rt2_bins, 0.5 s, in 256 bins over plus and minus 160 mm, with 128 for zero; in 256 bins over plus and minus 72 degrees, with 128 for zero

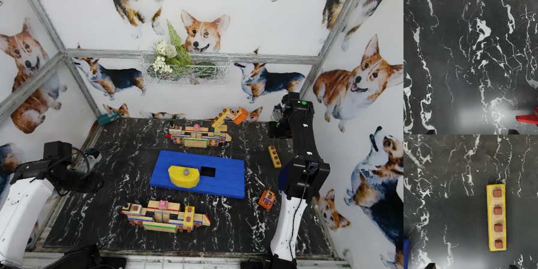R 498 -391 172, 29 -1 -96, 0 -100 1, 53. L 249 342 167, 37 -6 -93, -15 -99 0, 53. Camera -49 -51 803, 65 0 -76, 2 -100 2

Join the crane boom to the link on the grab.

0 134 96 70 128 135 128 107 128 128 128 128 128 128 107
